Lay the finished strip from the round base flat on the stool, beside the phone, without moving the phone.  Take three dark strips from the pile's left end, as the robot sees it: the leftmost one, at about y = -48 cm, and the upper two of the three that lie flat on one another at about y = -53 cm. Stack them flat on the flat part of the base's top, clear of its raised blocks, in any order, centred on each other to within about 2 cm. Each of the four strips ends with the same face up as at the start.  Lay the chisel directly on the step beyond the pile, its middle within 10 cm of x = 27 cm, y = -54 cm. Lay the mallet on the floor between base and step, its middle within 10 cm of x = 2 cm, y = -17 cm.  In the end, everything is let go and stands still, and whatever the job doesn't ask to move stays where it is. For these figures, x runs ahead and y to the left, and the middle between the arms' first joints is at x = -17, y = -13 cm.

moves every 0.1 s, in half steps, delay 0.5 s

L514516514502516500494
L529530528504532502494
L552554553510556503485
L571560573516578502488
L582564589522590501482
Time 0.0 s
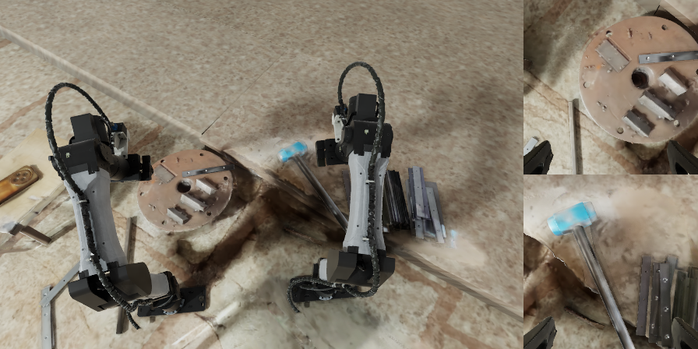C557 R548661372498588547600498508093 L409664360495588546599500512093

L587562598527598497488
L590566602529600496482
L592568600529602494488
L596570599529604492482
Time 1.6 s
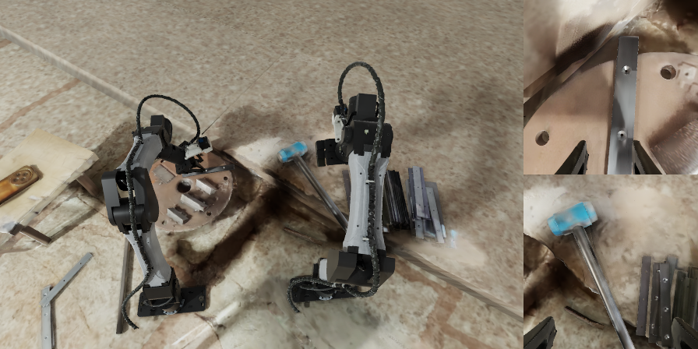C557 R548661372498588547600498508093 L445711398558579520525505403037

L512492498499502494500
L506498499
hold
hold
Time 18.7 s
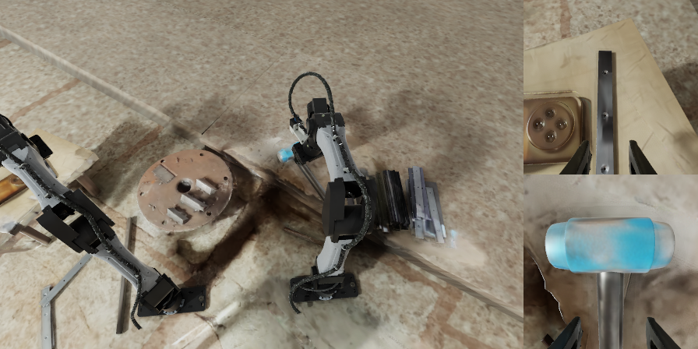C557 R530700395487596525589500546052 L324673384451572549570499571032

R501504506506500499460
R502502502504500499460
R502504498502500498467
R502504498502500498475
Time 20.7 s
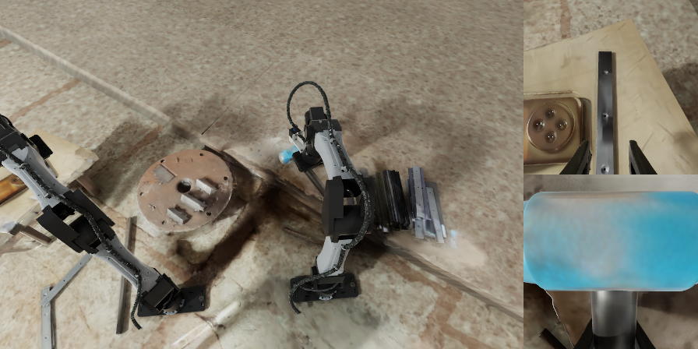C557 R530703391489598519589500546026 L324673384451572550570499571032

R496488503505498505490
R498490504
R500490504
R500490504
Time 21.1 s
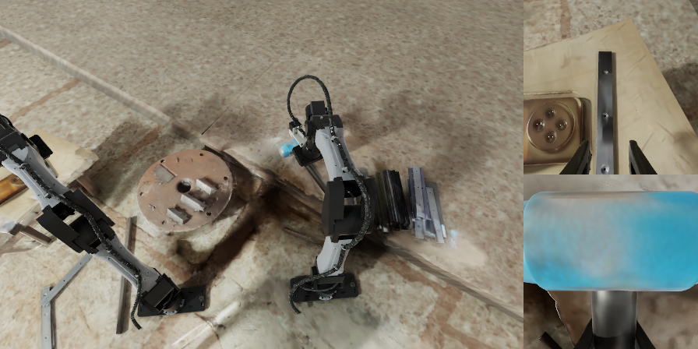C557 R530699395489596525589498546026 L324673384451572550570499571032

R500490504
R500492502
R500494502
hold
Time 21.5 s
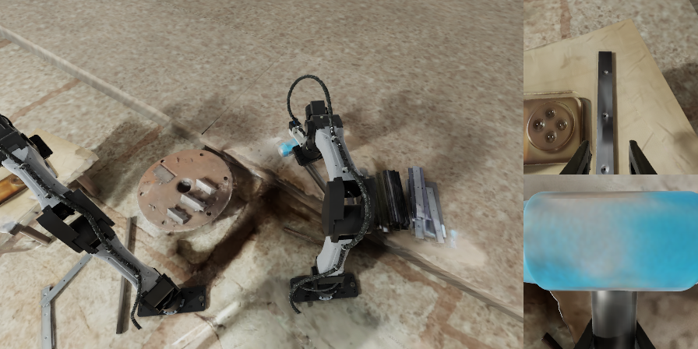C557 R529698395487596525588500547026 L324673384451572550570499571032

hold
hold
hold
hold
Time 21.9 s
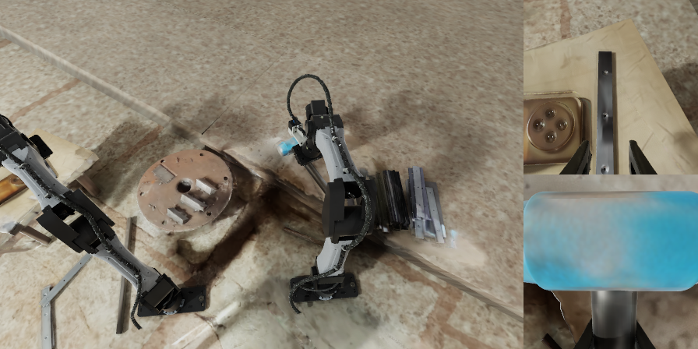C557 R529697395487595527588499547026 L324673384451572550570499571032

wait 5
R478502497498506498490
R456502497498510498490
R414500491498520498490
R384500490498526498490
R366498473498538498490
R366498461498550498490
R397502435497560496490
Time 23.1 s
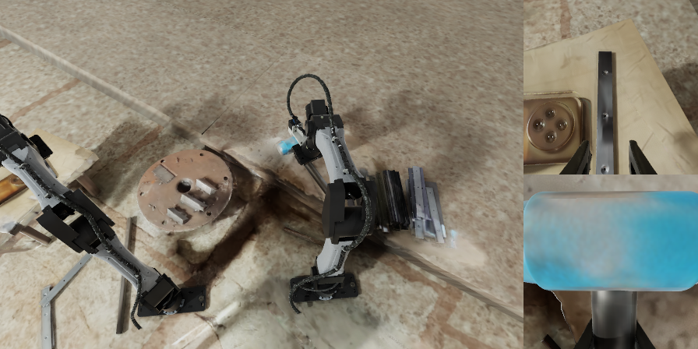C557 R527697395487595527588499547026 L324673384451572550570499571032

R431508411497566494490
R478520386495568489490
R512526369498566488490
R536556392498556486490
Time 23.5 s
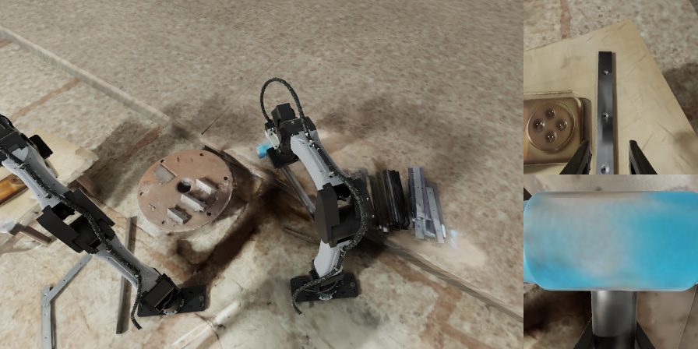C557 R503696389487595527591500542026 L324673384451572550570499571032

R541586429502544484490
R537614476506534485490
R533626508510526483490
R523620523514518488490
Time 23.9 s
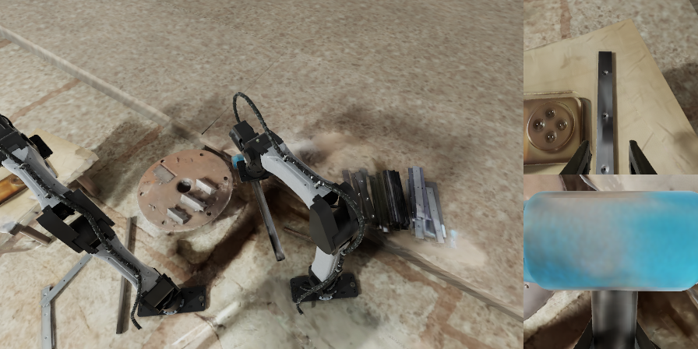C557 R487697371491596526597503522026 L324673384451572550570499571032

R514616530515512490490
R514604530514510488490
R517592524512510485490
R522572521510510485490
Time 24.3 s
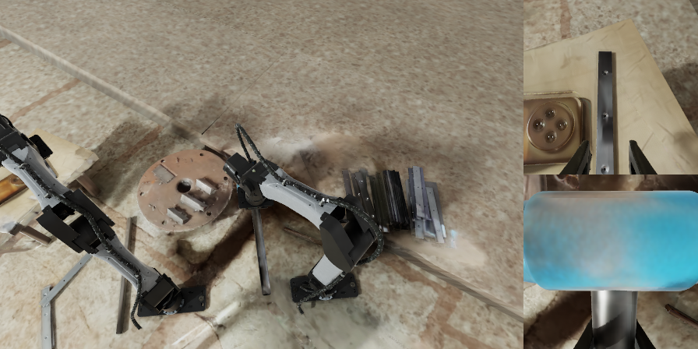C557 R491709359496598522599502510026 L324673384451572550570499571032

R524560519510510485490
R529546514510508483490
R533538510508508481490
R537532507506508481490
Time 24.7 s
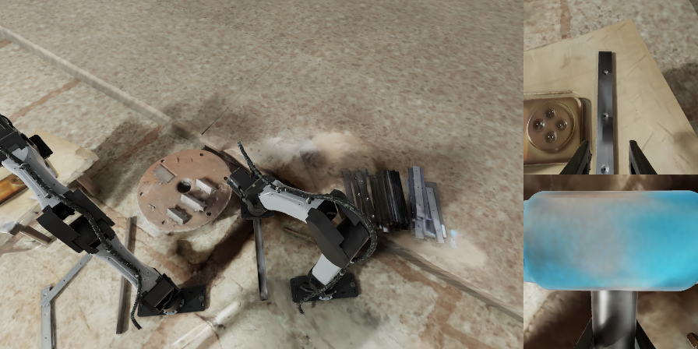C557 R490726359495597523600503507026 L324673384451572550570499571032

R538528505505508478490
R538530503505508478490
R540530501503508478490
R538526501502508480490
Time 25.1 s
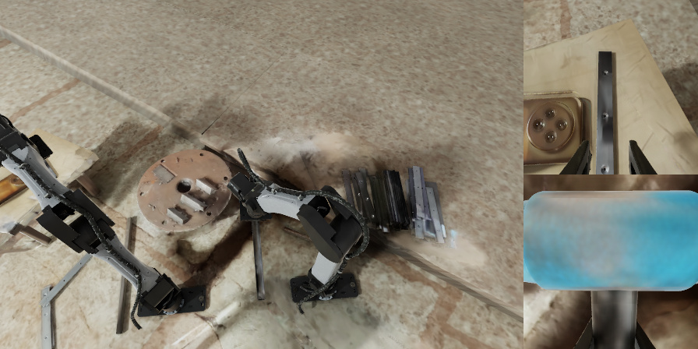C557 R489730361493596526600505507026 L324673384451572550570499571032

R530516502502506484490
R522508503503506488490
R518506500501504490490
R516506500501502492490
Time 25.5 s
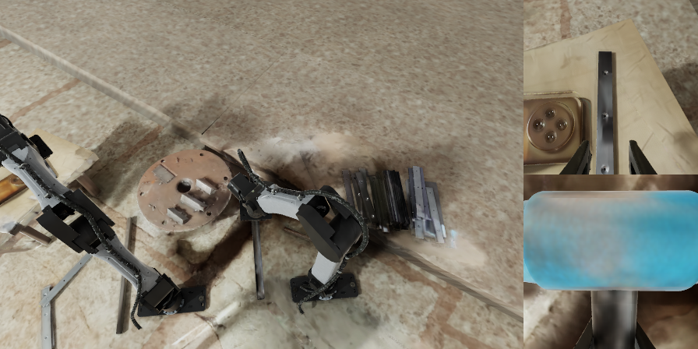C557 R490732362495596527600503506026 L324673384451572550570499571032

R514506500501502492490
R514506500501502492490
R514504500501502492490
R514504500501502494490
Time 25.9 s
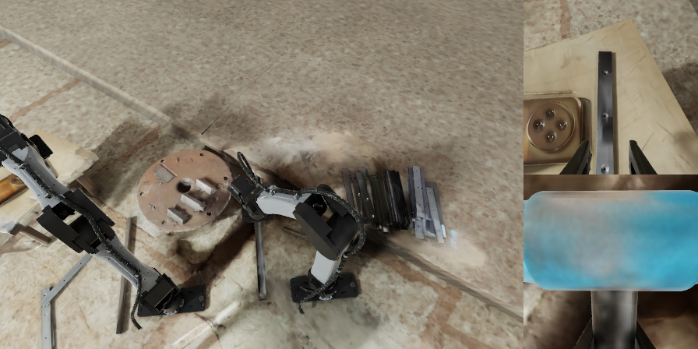C557 R492733362499596528600500505026 L324673384451572550570499571032

R512504498499502494490
R510506497
R510506497
R508504499
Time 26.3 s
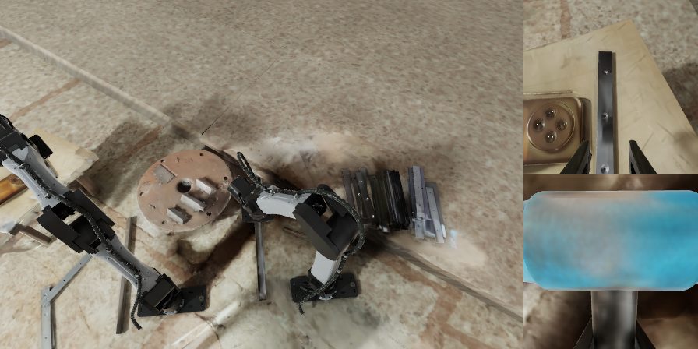C557 R492733362500596528600499505026 L324673384451572550570499571032

R506504499
R506504499
R506504499
R506504499
R506504499
R506504499
R506504499
R506504499
R506504499
R506504499498500498521
R506504499498500498521
R504504499498500498518
R485498488495496509500
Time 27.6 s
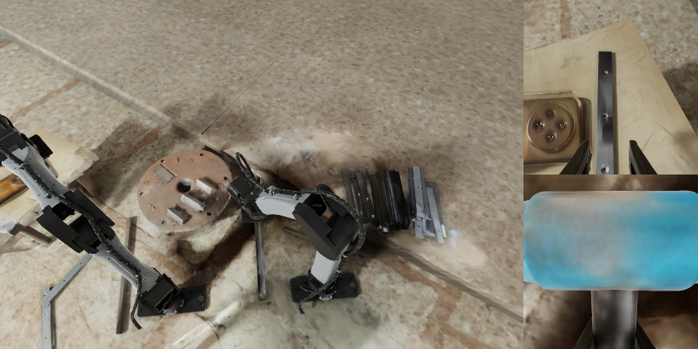C557 R492733362500596529600498504026 L324673384451572550570499571032

R483498488493496509500
R485498488493496509500
R485460488498496514500
R483422488502496518500
R500410482502470516500
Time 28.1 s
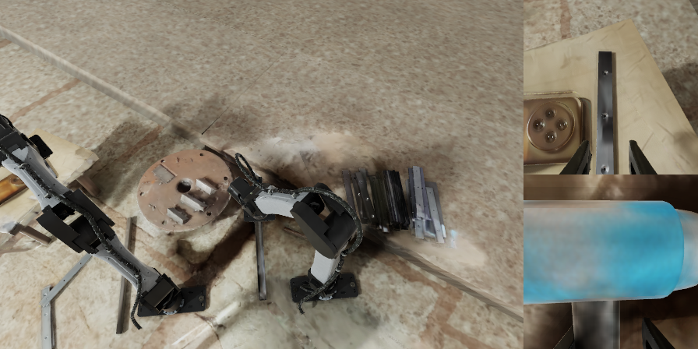C557 R495733363506595531600492502046 L324673384451572550570499571032

R517412478500442512500
R547442464497420506500
R568470442492404499500
R580494425490396497492
R576500425492388501492
R568506428496384503494
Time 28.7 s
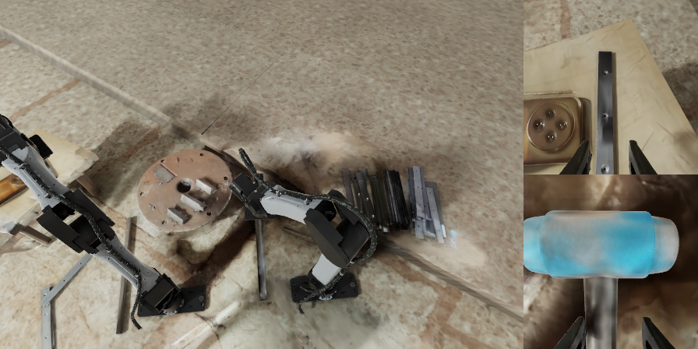C557 R496722363499594534600498509046 L324673384451572550570499571032

R557512429497380506500
R538516436499384510500
R523516444499390512500
R497508461502416514500
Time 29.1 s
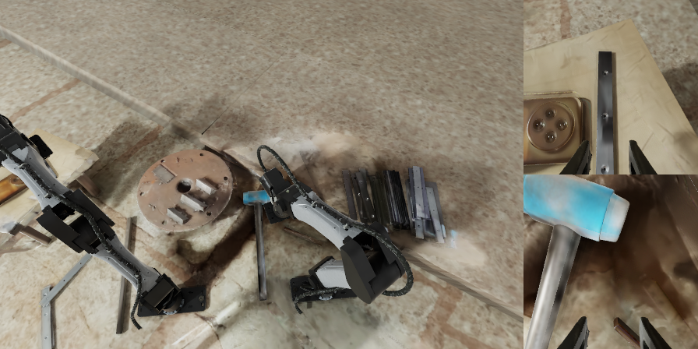C557 R514719355491595529590495544039 L324673384451572550570499571032

R477500475504440517500
R468496486504460517500
R467494492504474517500
R468494494502482516500
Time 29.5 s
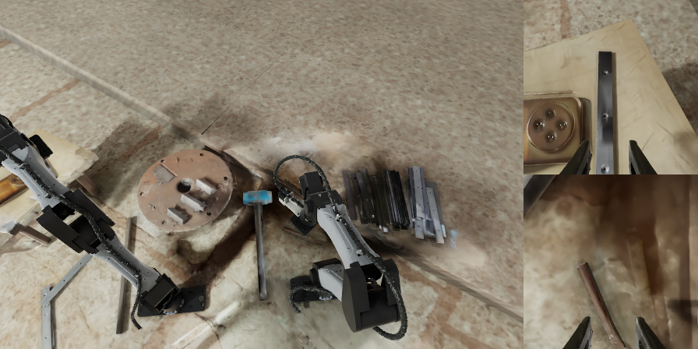C557 R527721347483597518563497577037 L324673384451572550570499571032

R470494496502488516500
R474496497500492514500
R480496498500494512500
R486498498501496508500
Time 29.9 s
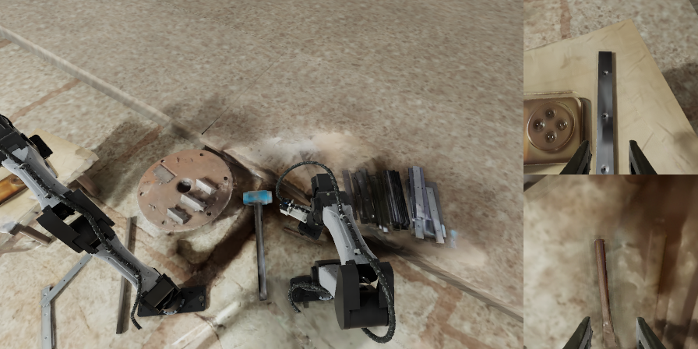C557 R528722344479597514546497589037 L324673384451572550570499571032

R492498501
hold
R500498504
R501498504
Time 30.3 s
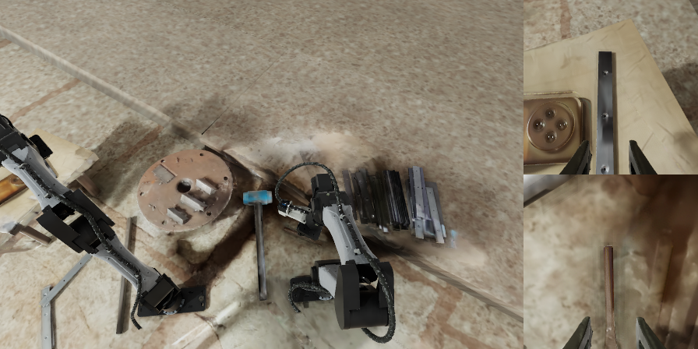C557 R525722344474596513542499591037 L324673384451572550570499571032

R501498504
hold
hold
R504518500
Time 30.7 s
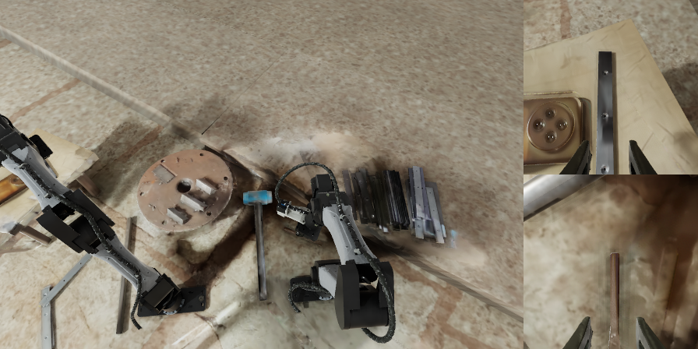C557 R524721343471595513541500591037 L324673384451572550570499571032

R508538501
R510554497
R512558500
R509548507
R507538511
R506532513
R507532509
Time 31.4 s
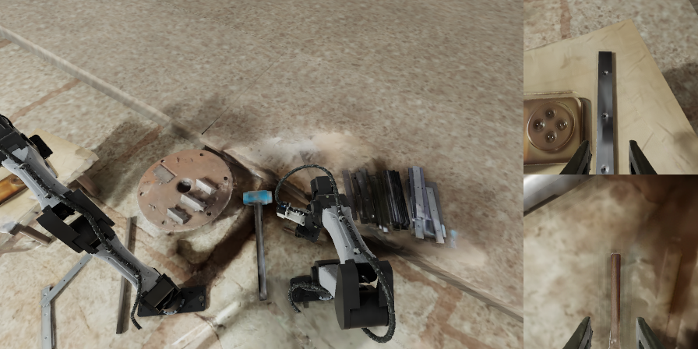C557 R524726342471595512541501591037 L324673384451572550570499571032

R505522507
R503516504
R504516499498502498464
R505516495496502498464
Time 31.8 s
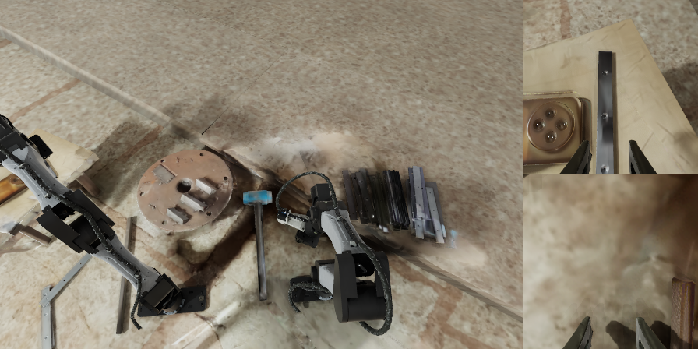C557 R525733342471595512540500591037 L324673384451572550570499571032

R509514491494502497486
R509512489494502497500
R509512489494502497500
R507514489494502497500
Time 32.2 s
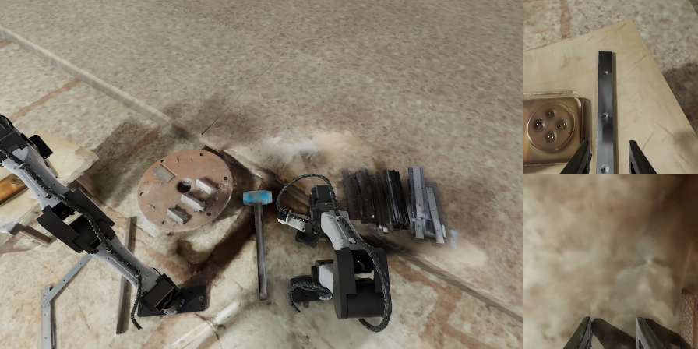C557 R525734343470594515541498591014 L324673384451572550570499571032

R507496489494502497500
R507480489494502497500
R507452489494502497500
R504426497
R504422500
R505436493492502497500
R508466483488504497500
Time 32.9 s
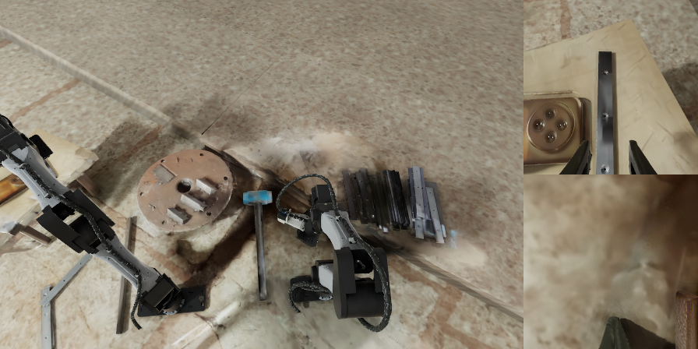C557 R525734343470594515540498592000 L324673384451572550570499571032

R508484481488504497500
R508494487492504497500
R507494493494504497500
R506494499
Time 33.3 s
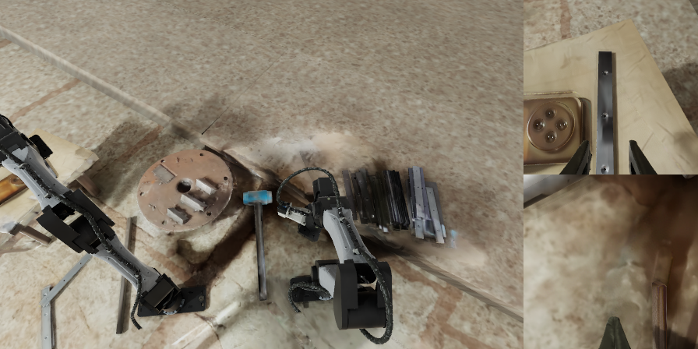C557 R525722345470594518540496591000 L324673384451572550570499571032

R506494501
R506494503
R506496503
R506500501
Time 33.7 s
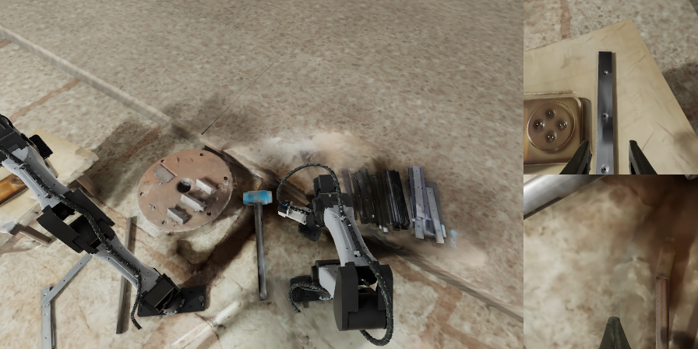C557 R525721343470594514540499592000 L324673384451572550570499571032

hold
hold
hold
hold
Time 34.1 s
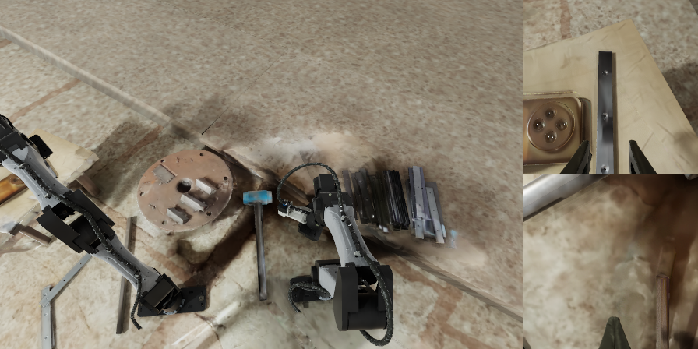C557 R525720343471595514541500591000 L324673384451572550570499571032

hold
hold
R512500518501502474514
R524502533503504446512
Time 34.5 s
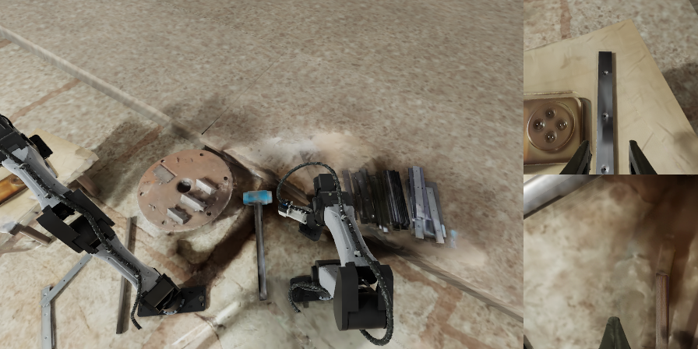C557 R525720343471595513541500591000 L324673384451572550570499571032

R536500547502506424521
R549502557505512410512
R561500560508516406518
R565498557508516404512
R556494537509514431506
R542490519509510457500
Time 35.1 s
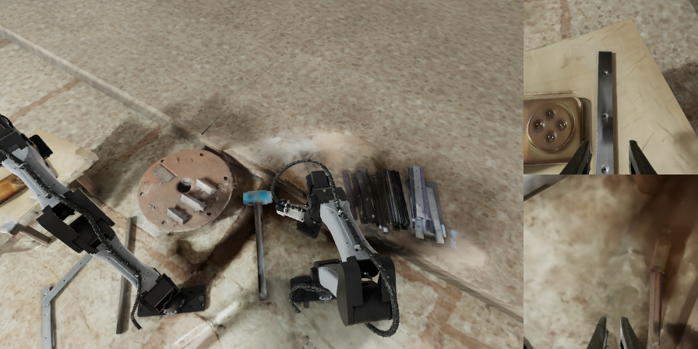C557 R526721346490599511538494592018 L324673384451572550570499571032

R530486504509506477500
R516488498504502486500
R508492497503500492500
R504494499501498494500
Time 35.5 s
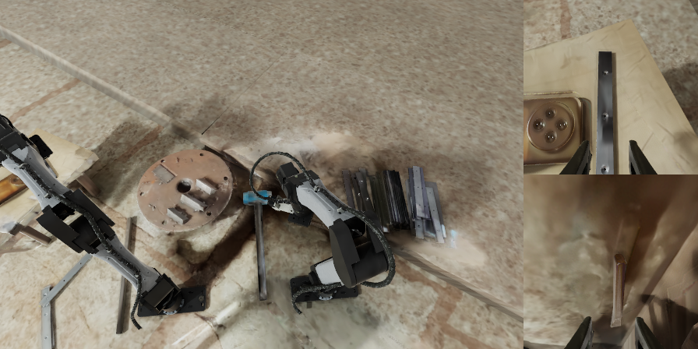C557 R533723355532594510535478591035 L324673384451572550570499571032

R502496498
R502496498
hold
hold
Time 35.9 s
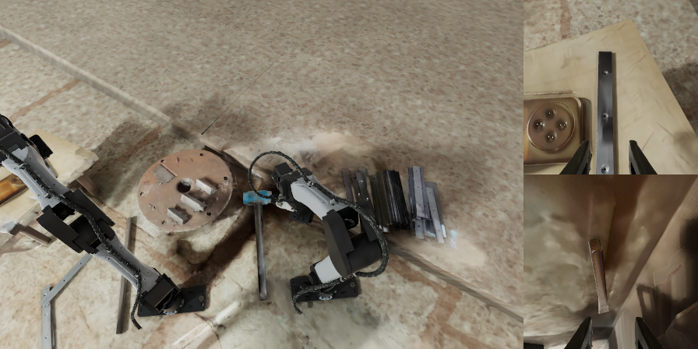C557 R536722355540591511536473589035 L324673384451572550570499571032

hold
hold
hold
hold
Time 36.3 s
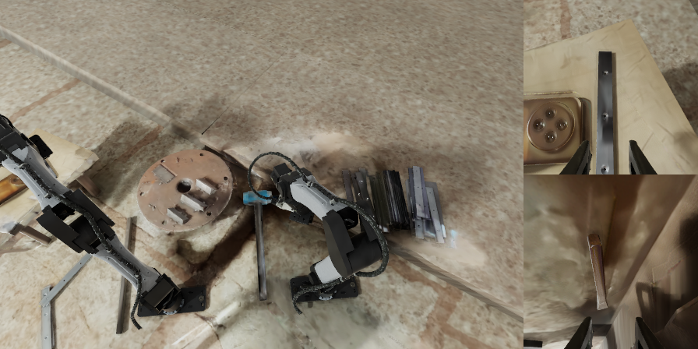C557 R537721355542590512535472589035 L324673384451572550570499571032

hold
hold
R498520502
R496540501
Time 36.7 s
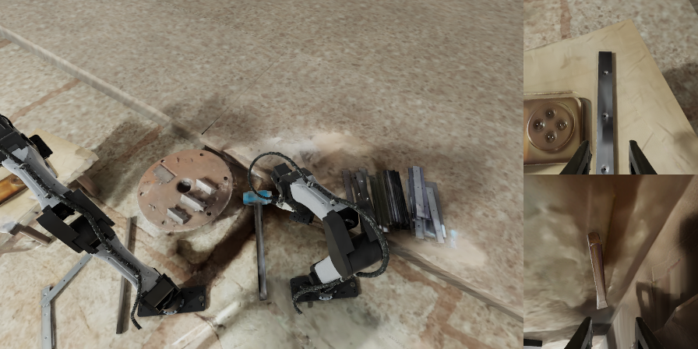C557 R537721355542590512535472589035 L324673384451572550570499571032

R494556501
R494572497
R496566498
R496556500
R496550501
R496548500
R499540496
R501530494
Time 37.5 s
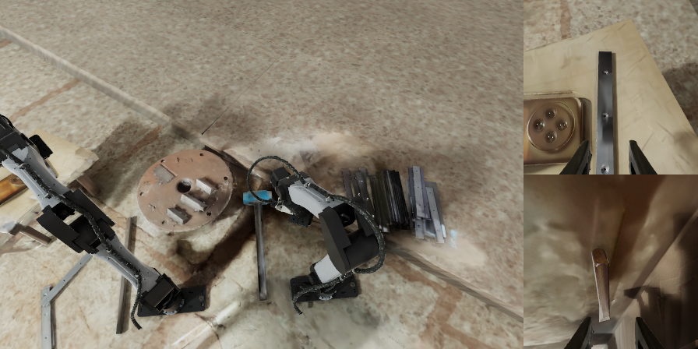C557 R536728355542590512534472590035 L324673384451572550570499571032

R501522494500502500465
R503520492498502500465
R503520490498502500486
R505520491498502500488
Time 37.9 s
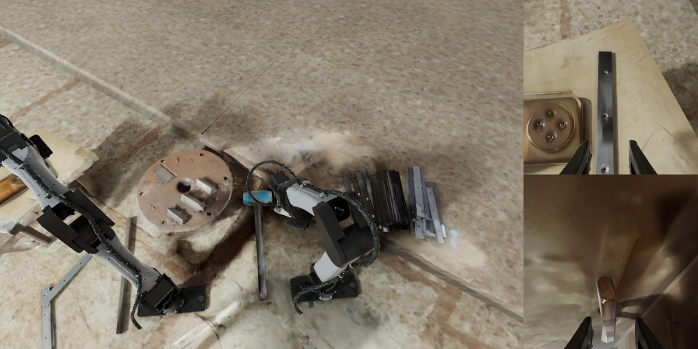C557 R535733356541590513534471590035 L324673384451572550570499571032

R505518491498502500488
R503518490496502500488
R503502490
R505484491
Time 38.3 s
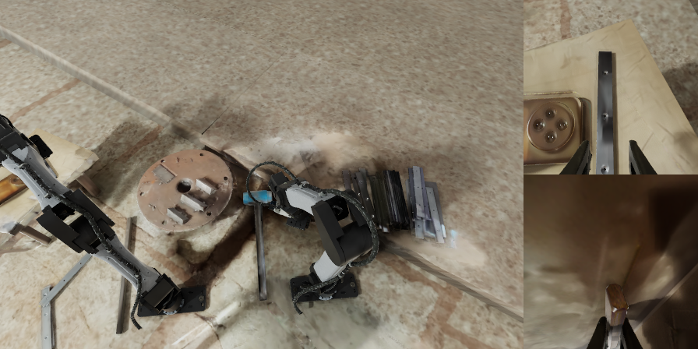C557 R535733356541590514534471589013 L324673384451572550570499571032

R505458491
R507432491
R504418497
R504420499
R507446491
R510470485494500497490
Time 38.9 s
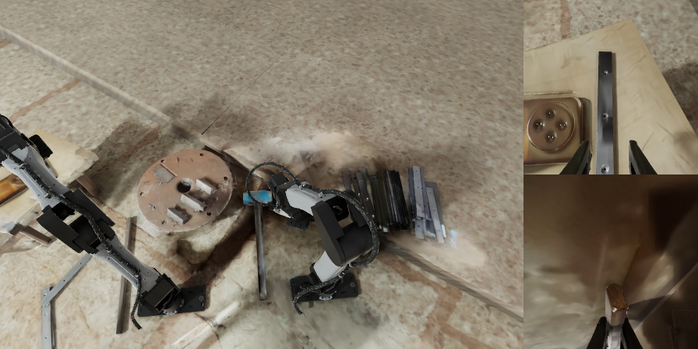C557 R535733356542590513534471589013 L324673384451572550570499571032

R510482487
R507484493
R504484497
R504484497
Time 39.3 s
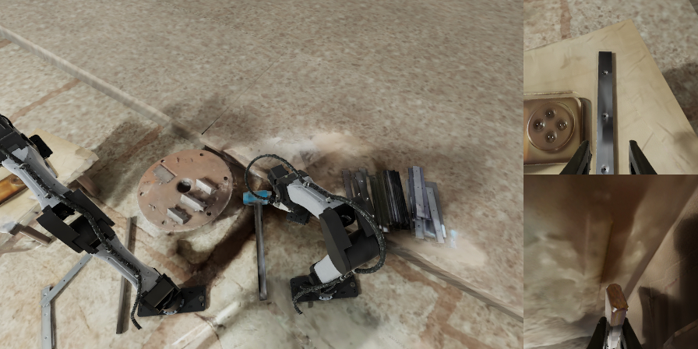C557 R534723357540590515534470589013 L324673384451572550570499571032

R504486499
R502490502
R501494504
R500498504
